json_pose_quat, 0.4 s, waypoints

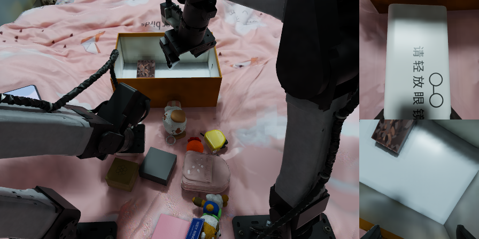R 393 -33 270, 29 13 -95, 49 -87 3, 77. L 237 110 146, 56 -3 -82, -5 -100 0, 53. Camera -130 11 677, 62 -5 -78, -5 -100 2
{"right": {"position": [0.393, -0.033, 0.270], "rotation": [0.027, -0.954, -0.252, -0.158], "gripper": 0.077}, "left": {"position": [0.237, 0.110, 0.146], "rotation": [0.007, 0.955, -0.025, 0.296], "gripper": 0.053}}

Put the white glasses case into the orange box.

{"right": {"position": [0.336, -0.080, 0.300], "rotation": [0.052, -0.913, -0.388, -0.116]}, "left": {"position": [0.232, 0.111, 0.161], "rotation": [0.011, 0.954, -0.026, 0.299], "gripper": 0.050}}
